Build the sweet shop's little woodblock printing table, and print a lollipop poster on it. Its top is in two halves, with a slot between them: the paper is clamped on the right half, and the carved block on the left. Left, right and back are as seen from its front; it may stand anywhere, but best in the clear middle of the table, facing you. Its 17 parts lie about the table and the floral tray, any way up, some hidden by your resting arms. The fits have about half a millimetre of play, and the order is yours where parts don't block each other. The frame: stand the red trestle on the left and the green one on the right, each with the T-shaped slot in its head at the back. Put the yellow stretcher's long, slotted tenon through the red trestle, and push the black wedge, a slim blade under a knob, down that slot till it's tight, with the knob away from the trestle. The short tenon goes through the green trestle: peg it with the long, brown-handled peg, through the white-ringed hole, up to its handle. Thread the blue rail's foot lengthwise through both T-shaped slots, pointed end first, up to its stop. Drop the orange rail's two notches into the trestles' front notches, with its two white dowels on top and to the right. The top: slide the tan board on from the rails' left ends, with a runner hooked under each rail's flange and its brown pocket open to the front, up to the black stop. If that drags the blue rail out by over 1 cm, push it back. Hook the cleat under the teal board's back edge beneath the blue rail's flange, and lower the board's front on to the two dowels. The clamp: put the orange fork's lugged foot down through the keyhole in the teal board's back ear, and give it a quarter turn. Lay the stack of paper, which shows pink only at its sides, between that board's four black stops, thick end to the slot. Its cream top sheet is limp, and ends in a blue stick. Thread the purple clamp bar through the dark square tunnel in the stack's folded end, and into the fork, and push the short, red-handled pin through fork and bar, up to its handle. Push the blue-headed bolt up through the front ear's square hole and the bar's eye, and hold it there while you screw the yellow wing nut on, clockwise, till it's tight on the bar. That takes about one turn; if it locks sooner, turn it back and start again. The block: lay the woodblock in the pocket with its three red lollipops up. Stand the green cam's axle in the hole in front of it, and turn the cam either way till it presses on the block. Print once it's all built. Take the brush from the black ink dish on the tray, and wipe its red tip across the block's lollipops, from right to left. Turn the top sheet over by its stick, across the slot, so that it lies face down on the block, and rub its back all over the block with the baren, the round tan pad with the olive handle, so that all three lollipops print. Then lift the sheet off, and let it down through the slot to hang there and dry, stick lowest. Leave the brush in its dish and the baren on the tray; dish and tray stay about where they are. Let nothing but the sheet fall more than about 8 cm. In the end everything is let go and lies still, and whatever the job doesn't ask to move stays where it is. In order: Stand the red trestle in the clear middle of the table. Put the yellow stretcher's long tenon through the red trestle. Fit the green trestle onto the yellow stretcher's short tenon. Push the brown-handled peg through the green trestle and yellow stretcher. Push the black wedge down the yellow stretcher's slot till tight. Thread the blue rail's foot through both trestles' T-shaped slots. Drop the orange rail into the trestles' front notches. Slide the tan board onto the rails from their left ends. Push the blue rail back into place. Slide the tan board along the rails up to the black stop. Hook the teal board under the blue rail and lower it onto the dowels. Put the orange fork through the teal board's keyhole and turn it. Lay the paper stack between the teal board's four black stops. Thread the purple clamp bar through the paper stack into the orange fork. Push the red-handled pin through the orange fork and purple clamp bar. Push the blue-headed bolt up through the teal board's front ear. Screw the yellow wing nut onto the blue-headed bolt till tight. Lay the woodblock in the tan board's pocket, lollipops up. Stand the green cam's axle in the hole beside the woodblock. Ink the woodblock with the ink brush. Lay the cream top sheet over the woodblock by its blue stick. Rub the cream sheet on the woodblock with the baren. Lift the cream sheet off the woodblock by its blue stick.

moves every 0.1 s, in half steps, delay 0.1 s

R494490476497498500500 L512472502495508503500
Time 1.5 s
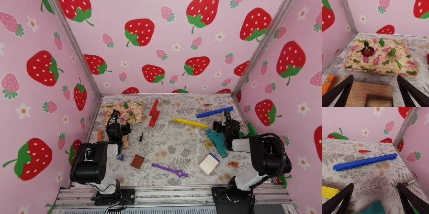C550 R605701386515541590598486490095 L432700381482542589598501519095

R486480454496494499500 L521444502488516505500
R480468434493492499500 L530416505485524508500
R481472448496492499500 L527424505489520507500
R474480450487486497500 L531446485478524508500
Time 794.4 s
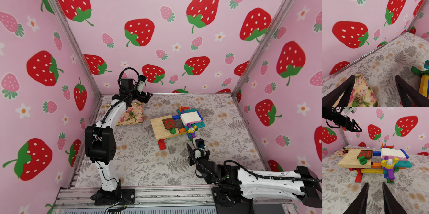C550 R539672332471526592595499530032 L483659414552549569579502439087

L565496476495518506500
L579492475496520507500
L562492479498516506500
L564494473498518506500
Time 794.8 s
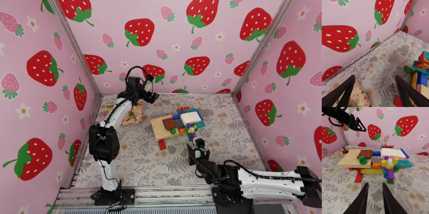C550 R539672332471526592595499530032 L494657411557552564573502432087

L563498472496518507500
L577494468496520507500
L560498472498516506500
L562500466496518507500
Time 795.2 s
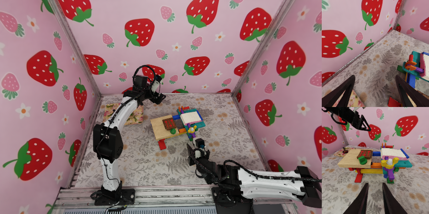C550 R539672332471526592595499530032 L505656407562554557567502426087

L561502465496518507500
L573498462498520509500
L555500468499516507500
L559504464499518507500
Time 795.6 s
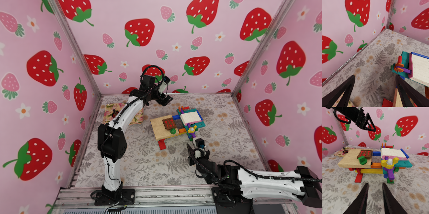C550 R539672332471526592595499530032 L515655402566556550560502420087

L558508462498518509500
L570506457498520509500
L552506466499516507500
L555508460498518509500
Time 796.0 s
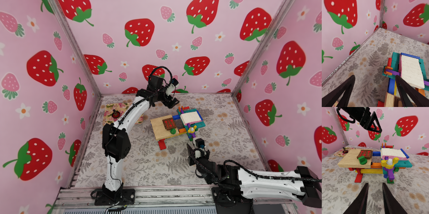C550 R539672332471526592595499530032 L525656396569558543553502415087

L553512459498518509500
L567512452498520509500
L549512460498516509500
L553516456498516509500
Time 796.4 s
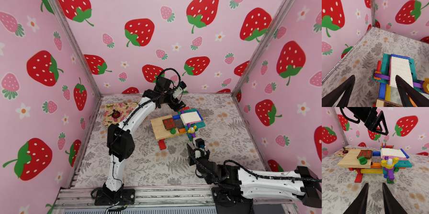C550 R539672332471526592595499530032 L535657390570561536545501411087

L552520457498516509500
L556524453498518509500
L545520462498516509500
L538524467498514509500
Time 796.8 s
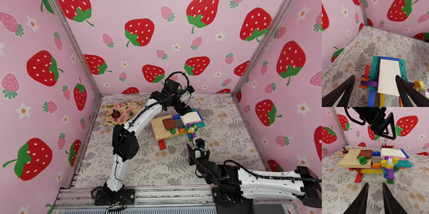C550 R539672332471526592595499530032 L543660383571564529537500407087

L529522475501510508500
L525524477501510508500
L524522478500510506500
L523518482500508506500
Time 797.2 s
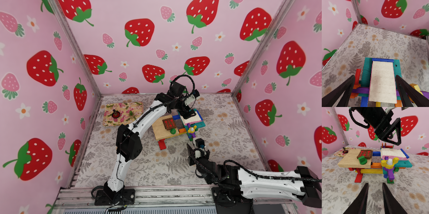C550 R539672332471526592595499530032 L548663380571566524533499406087

L516516487502506504500
L515512489502506504500
L513510488502506504500
L516512487503506505500
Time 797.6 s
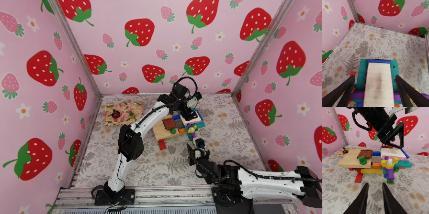C550 R539672332471526592595499530032 L550665378571567522531499405087

L516514487502506504500
L511510491502506504500
L507506495503504503500
L503502497
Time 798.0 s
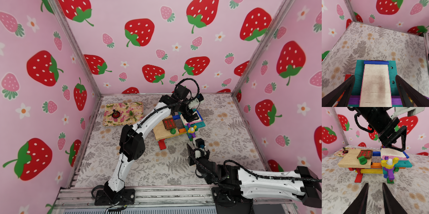C550 R539672332471526592595499530032 L552667377571568521529499404087

hold
hold
hold
hold
hold
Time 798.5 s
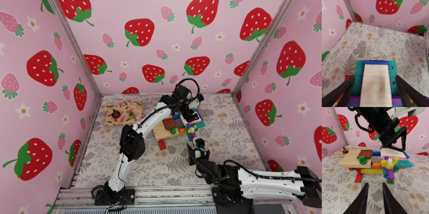C550 R539672332471526592595499530032 L552667377571568521528499404087

hold
hold
hold
hold
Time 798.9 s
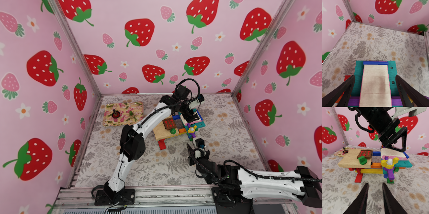C550 R539672332471526592595499530032 L552667377570568521528500404087

L509510502
L519518505
L530526507499500502500
L535534511
L528524513
L519516511
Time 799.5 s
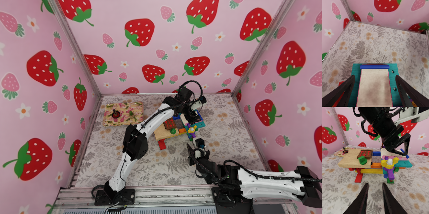C550 R539672332471526592595499530032 L556673377569570519527500404087

L518504513
L517500511
L518504510
L519508508
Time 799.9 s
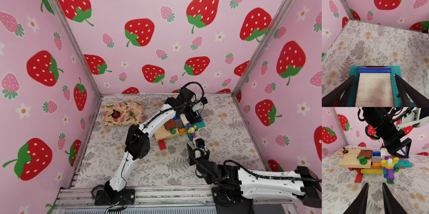C550 R539672332471526592595499530032 L558674378569570520527501404087

L518506510
L518504510
L518504513
L517502511
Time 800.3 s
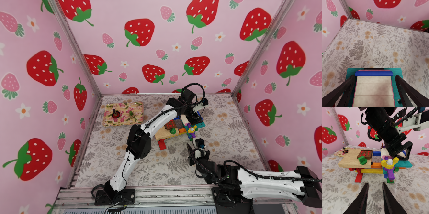C550 R539672332471526592595499530032 L559676378569570519526501404087

L514500512
L511498509
L509494508
L509494508
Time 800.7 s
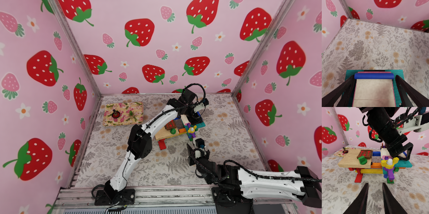C550 R539672332471526592595499530032 L560677378569570519527501404087

L509494508
L508496506
L505498504
hold
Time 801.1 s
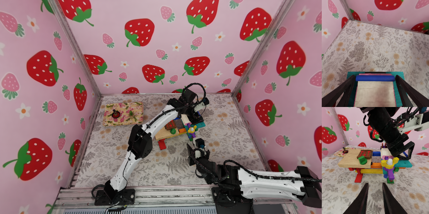C550 R539672332471526592595499530032 L561676379570569520528500404087

hold
hold
hold
hold
L500500500502500501481
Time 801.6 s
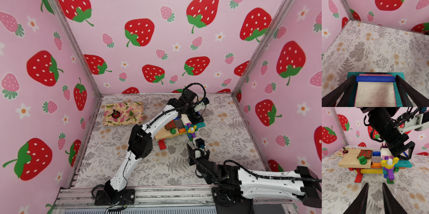C550 R539672332471526592595499530032 L561676379570569520528500404087

L500500500502500501481
L500500500500500500490
L499502502500500500495
L499502502500500500495
